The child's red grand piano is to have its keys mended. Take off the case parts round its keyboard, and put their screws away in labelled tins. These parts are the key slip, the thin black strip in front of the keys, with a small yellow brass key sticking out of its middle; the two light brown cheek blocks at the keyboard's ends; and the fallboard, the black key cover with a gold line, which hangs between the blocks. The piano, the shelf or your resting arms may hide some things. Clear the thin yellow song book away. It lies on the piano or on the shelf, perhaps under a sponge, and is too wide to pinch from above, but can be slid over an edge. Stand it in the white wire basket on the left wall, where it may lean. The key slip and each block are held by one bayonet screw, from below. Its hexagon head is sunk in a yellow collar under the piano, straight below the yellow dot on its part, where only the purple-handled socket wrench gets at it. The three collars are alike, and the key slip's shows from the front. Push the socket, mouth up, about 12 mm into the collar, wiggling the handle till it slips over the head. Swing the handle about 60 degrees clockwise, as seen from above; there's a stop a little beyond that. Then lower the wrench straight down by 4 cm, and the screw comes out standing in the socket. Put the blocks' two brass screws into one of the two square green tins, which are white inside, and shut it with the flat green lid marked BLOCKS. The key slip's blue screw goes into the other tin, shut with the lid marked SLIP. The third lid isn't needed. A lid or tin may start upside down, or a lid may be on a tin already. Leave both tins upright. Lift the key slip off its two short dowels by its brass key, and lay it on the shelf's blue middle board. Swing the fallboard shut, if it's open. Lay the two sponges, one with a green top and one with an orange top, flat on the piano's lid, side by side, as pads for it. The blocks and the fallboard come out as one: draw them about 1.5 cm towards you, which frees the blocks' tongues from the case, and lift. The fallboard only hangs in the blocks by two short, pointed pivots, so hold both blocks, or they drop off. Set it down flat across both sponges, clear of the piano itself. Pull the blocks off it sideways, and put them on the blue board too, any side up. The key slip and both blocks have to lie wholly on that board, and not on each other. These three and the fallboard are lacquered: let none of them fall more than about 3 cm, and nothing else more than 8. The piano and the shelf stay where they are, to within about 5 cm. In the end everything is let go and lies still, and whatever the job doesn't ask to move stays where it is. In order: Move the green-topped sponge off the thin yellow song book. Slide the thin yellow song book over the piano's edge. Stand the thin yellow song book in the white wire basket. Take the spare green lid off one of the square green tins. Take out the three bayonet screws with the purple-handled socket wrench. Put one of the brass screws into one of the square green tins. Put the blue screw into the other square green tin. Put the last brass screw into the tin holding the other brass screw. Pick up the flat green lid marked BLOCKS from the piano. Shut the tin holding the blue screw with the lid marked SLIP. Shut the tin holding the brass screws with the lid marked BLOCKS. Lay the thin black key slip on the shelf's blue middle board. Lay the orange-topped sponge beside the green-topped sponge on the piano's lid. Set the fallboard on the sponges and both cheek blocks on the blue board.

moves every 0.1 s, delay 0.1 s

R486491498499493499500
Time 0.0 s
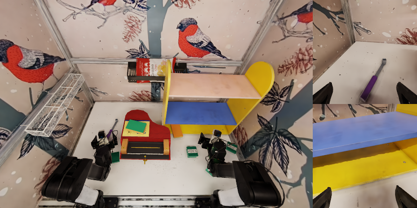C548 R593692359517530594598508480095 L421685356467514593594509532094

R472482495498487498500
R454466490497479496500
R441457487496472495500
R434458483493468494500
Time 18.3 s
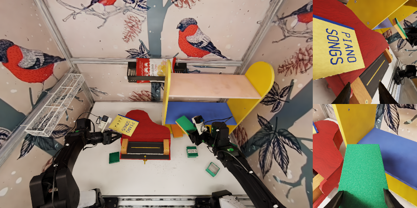C548 R551659351452550572583500555055 L452666344585540535553433448040

L478474509499477469500
L475474512500477471500
L473479513499475470500
L469484512497473468500
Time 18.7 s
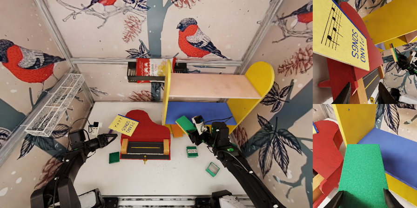C548 R551659351452550572583500555055 L445670345579522557541412477040

L472488512497471467500
L473494513495469465500
L479501518495470467500
L484505523497471470500
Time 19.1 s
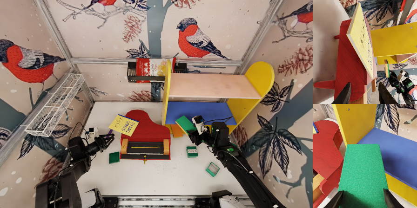C548 R551659351452550572583500555055 L440676347570514569522402498040

L488492520503477478500
L492478516510483487500
L494462511516490495500
L495455509520495501500
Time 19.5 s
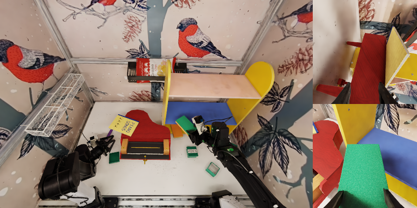C548 R551659351452550572583500555055 L437686350557513581498402518040

L498461505517498503500
L500467503515499503500
L501470502514500504500
L501472502513500504500
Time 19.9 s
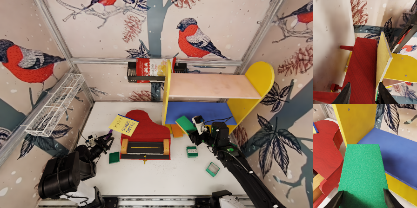C548 R551659351452550572583500555055 L435682352554508584496401513040

L502476501512500504500
L502482501509500504500
L501489501506500503500
L500494501504500502500
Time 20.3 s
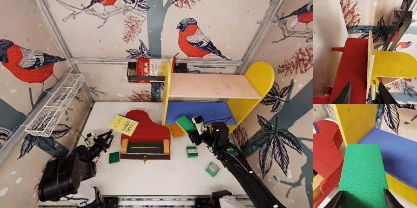C548 R551659351452550572583500555055 L436677352554502584498400504040

L500498501
hold
L499502501
L499504501
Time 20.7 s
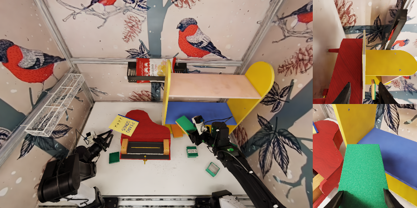C548 R551659351452550572583500555055 L436675352554500584499400500040

L499504501
L500503501
hold
hold
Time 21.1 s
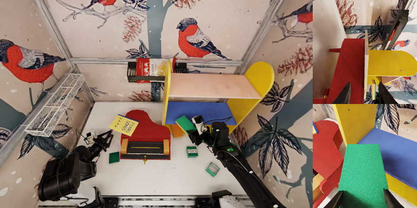C548 R551659351452550572583500555055 L436676352554500584499400501040

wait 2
L500500514499501500500
L501498529498501499500
L505500529
L509504521498499499500
L506508508497499499500
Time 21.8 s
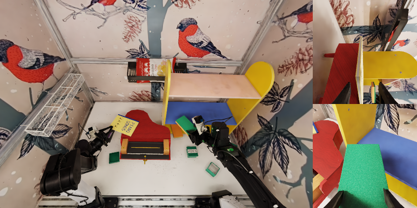C548 R551659351452550572583500555055 L437673359555499583500400499040

L501507504497498499500
L497503502
L498502501
L498502501
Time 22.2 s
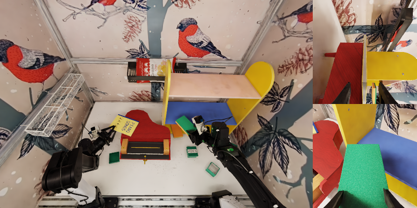C548 R551659351452550572583500555055 L439675361556500583500400501040

L498502500
L499501500
hold
hold
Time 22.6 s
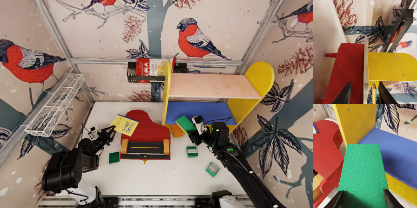C548 R551659351452550572583500555055 L439675361555501584499400502040

hold
hold
hold
L500499500501500500460
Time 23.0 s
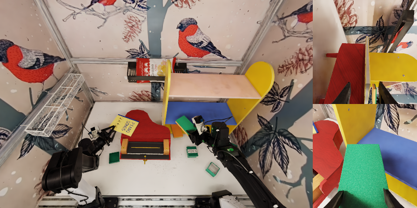C548 R551659351452550572583500555055 L439676361555501584499400502040

L500499500501500500460
L500499500501500500483
hold
hold
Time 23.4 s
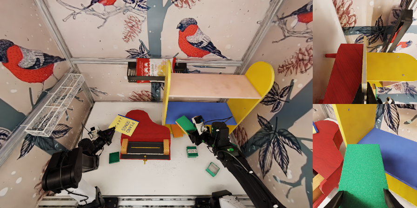C548 R551659351452550572583500555055 L439675361555501584499400501004

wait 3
R486502494500503500490
R473504487500507501490
R453502482500513501490
R446497485501520502490
R444497488502526502490 L500485499
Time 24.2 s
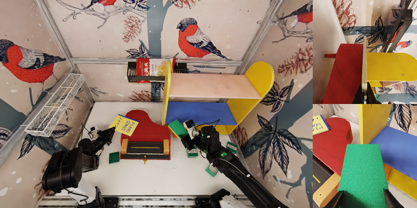C548 R540661345451552570581500558055 L439675361555500584500400501004

R448499492501531502490 L500469498501500500496
R450494501503535502490 L495450498501499503496
R449489508505536503490 L489438500502498506496
R448488518506536503490 L482435500499497509496
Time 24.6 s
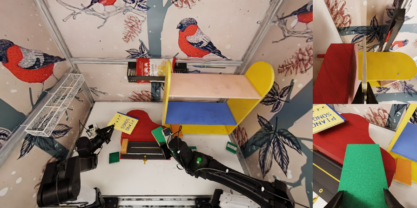C548 R511665335462556574588497547055 L439664361554498584501400497004

R447491524506534502490 L480439499495496510496
R447492530505532502490 L477445498491495512496
R448494532505530501490 L475448497490494513496
R452496529504527499490 L463458499489491518496
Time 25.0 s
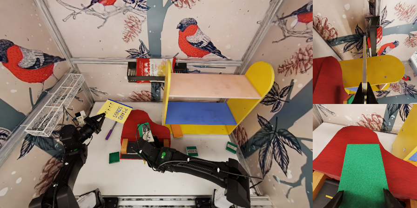C548 R486663342480553583597499524055 L431637363549499587514401491004

R457500526504524497490 L454465501489488522496
R475512517503519497490 L446472500490486527496
R490524511504515498490 L442477500490484531496
R509533507502510494490 L439479498491484534496
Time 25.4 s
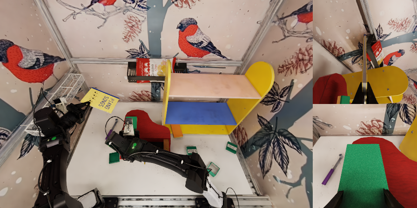C548 R467662350491550586600505507055 L418620365537509593534406496004

R512532509501507494490 L438477497493484537496
R512523508501505495490 L437474496494484538496
R509515507502505496490 L437472495495484539496
R507508507503505497490 L437468495496483540496
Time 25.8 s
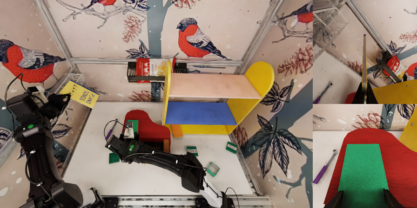C548 R468670350497552585600501503055 L394608367510522597567426510004

R507507507503505498490 L436465495496483540496
R507507507503505497490 L439461497497483540496
R508507507503504497490 L440458499498484540496
R508507506502504497490 L461472497498489529496
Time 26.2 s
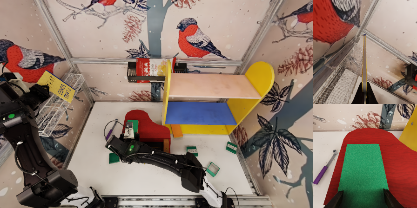C548 R468671350497552586600502502055 L373597369485522596587456524004

R507505505502503497490 L479485495498493518496
R504502503501502498490 L494494493498497509496
R502501500 L499493493499499506496
L501492494500499504496
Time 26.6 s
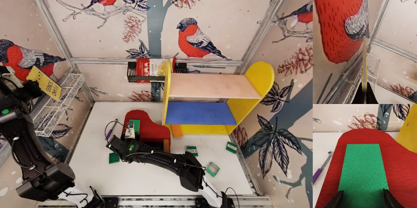C548 R469672352501550587600500499055 L365593370475521595591472530004

L501491494501499504496
L501491494501499503496
L501492495
L502492495
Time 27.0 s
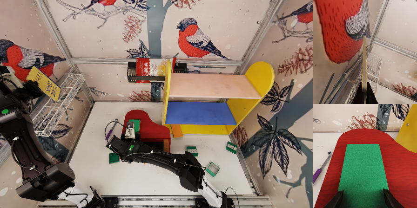C548 R469672352501550587600499499055 L365593369474521594592475531004

L503494497
L503496497
L503496498
L503496498
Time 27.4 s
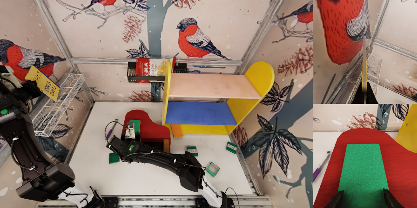C548 R470673352502550587600499499055 L365592369473520594592475531004

L502497498
L502498499
hold
hold
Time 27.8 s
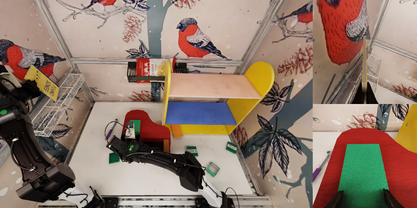C548 R470673352502550587600498499055 L365591368473520594592476531004

hold
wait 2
R499499500500500501528 L500506501502500501496
R499499500500500501528 L500512501504500502496
R499499500500500501524 L502522503505501502496
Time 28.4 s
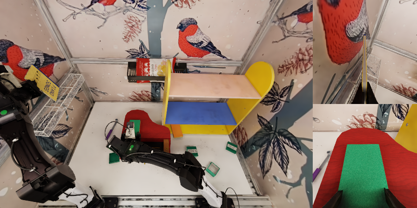C548 R470673352502550587600498499069 L366592368473519594592476531004

L502525506505501502496
R501482494 L503524509505501502496
R504465487500500500500 L504522509505502502496
R520465478496499499513 L499520507503501501496
